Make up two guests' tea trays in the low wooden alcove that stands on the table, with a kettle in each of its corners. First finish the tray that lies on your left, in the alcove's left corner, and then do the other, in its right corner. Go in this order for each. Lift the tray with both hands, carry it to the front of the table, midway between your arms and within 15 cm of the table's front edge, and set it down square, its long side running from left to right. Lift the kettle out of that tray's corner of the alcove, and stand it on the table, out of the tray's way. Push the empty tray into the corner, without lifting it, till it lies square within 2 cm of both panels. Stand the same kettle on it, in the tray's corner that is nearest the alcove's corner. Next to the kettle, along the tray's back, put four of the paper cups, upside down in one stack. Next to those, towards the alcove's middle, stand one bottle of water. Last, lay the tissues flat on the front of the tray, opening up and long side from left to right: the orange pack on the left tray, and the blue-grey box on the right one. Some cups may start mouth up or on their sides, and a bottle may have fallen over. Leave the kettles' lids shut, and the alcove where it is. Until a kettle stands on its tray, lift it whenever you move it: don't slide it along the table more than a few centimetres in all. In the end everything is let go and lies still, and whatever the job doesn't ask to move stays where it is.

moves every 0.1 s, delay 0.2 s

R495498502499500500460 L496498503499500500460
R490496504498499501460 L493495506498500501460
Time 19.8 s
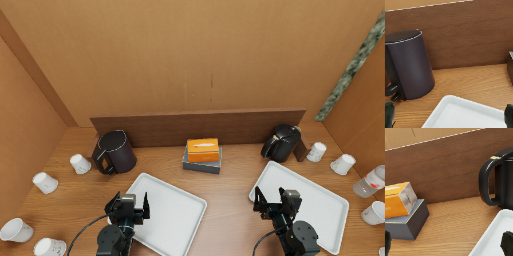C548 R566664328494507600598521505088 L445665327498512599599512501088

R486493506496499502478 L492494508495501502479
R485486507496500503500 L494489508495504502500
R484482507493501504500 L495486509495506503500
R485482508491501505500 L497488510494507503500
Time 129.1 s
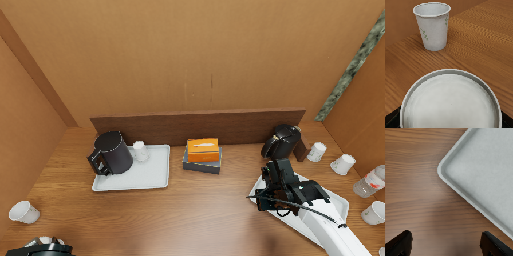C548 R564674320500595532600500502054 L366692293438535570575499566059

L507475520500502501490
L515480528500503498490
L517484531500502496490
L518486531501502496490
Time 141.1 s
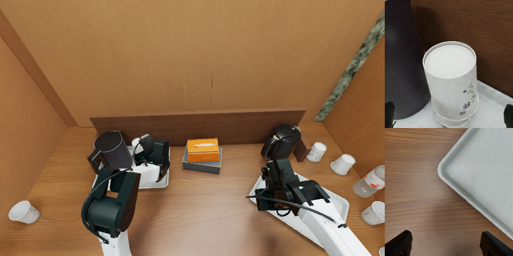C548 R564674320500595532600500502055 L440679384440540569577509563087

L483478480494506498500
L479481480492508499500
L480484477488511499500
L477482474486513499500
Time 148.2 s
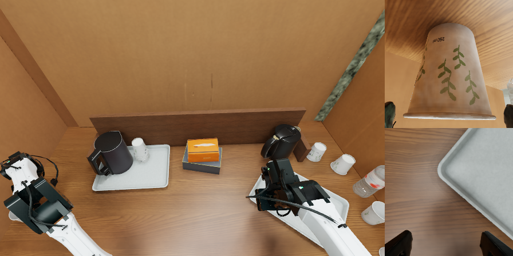C548 R564674320500595532600500502055 L327692322451576458567502426087

L497529493497502494500
L500518501498502496500
L503517504499502496500
L503517505499502497500
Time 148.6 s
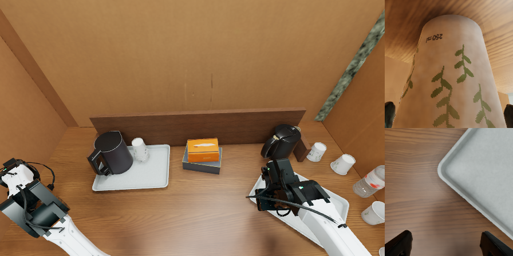C548 R564674320500595532600500502055 L324695318451576457567501425087

L503517505499501497500
L504517504499501496500
L504517504499501496468
L504517504499501496468
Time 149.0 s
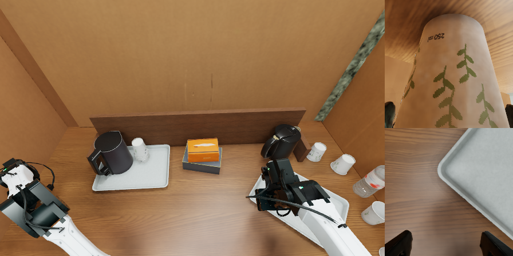C548 R564674320500595532600500502055 L323695318451576458566502425087

L504516504499501496485
L503516503499501497488
L503515502499501497488
L503515501499500497488
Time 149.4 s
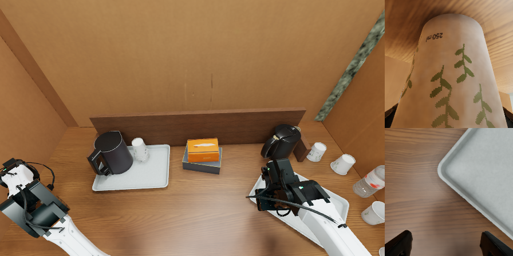C548 R564674320500595532600500502055 L323695318451576457566501425068

L501498502500500498490
L499481503502500500490
L501470502505499500490
L503459500508498501490
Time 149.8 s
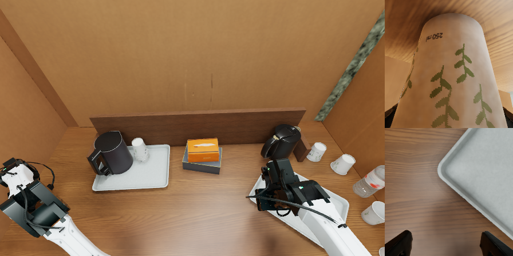C548 R564674320500595532600500502055 L323695319451576457566500425068

L514464497512496499490
L526470493515494495490
L534466491520492494490
L534461492525490495490
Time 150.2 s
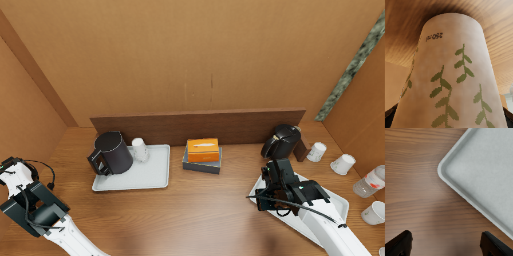C548 R564674320500595532600500502055 L329694318460582459567495426068

L535461493528488495490
L537465494529488494490
L539471496529488493490
L540474497529489493490
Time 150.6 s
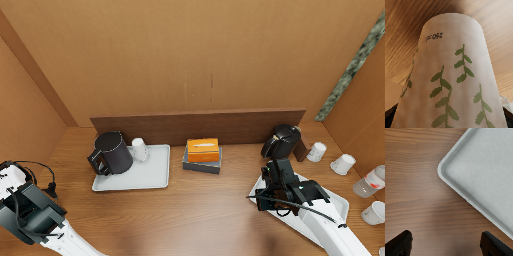C548 R564674320500595532600500502055 L342690313474592472574500432068

L541476498529489493490
L541477499529489492490
L541478499529489492490
L541480500529489492490
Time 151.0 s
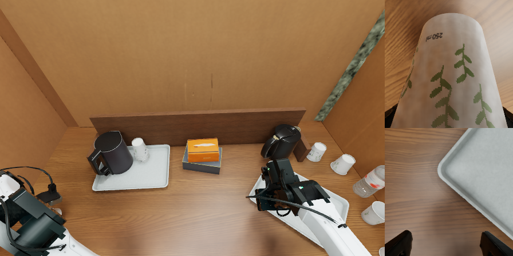C548 R564674320500595532600500502055 L354690310487599489580504440068

L542481500529489491490
L541481501529489491490
L541483501529489491490
L541484501529489492490
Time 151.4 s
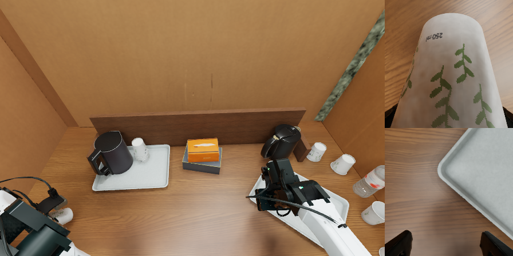C548 R564674320500595532600500502055 L369690307503599514588504453068

L540485500529490492490
L539486500529491492490
L537489500529491492490
L536492500529491493490
